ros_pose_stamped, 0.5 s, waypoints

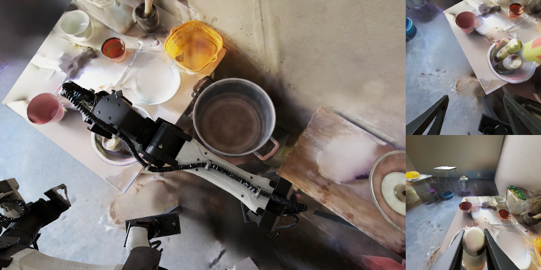R 362 234 391, 59 78 -22, 80 -60 1, 33. L 165 429 279, 60 21 -77, 35 -94 1, 94. Camera 131 -33 826, 23 1 -97, -16 -99 -5
right_pose: {position: {x: 0.3620, y: 0.2342, z: 0.3911}, orientation: {x: -0.696, y: -0.350, z: -0.562, w: 0.277}}
right_gripper: {position: 0.0329}
left_pose: {position: {x: 0.1652, y: 0.4292, z: 0.2792}, orientation: {x: -0.926, y: -0.168, z: -0.334, w: 0.053}}
left_gripper: {position: 0.0936}

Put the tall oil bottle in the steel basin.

right_pose: {position: {x: 0.3752, y: 0.2383, z: 0.3355}, orientation: {x: -0.754, y: -0.368, z: -0.489, w: 0.239}}
right_gripper: {position: 0.0000}
left_pose: {position: {x: 0.1652, y: 0.4294, z: 0.2793}, orientation: {x: -0.926, y: -0.169, z: -0.334, w: 0.053}}
left_gripper: {position: 0.0940}
